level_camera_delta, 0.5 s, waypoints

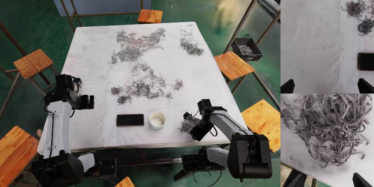R 311 843 301, 1 100 -3, 75 2 66, 72. L -304 661 397, -3 90 43, 100 0 6, 94. Camera 868, -2 82 57, 100 2 0

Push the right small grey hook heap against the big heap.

R489519516501500500501 L500500500500500500501
